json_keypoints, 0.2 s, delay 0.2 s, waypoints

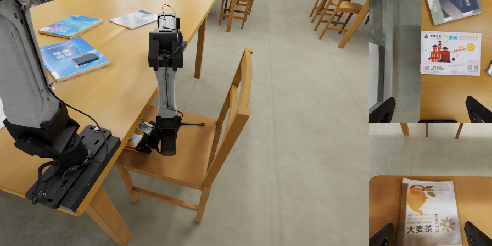R 16 15 -265, 74 2 -67, 4 -100 1, 94. L 272 358 310, 45 0 -89, 2 -100 1, 95. Camera -289 466 391, 17 -67 -72, -96 -28 3
{"right": {"points": [-73.2, 11.9, -184.8, 13.8, 71.8, -265.3, 18.2, -42.0, -264.7]}, "left": {"points": [217.8, 357.7, 417.4, 273.7, 300.4, 311.1, 271.1, 415.0, 309.8]}}

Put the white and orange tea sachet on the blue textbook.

{"right": {"points": [-71.3, 12.9, -195.8, 15.3, 73.0, -276.8, 20.4, -41.3, -275.2]}}
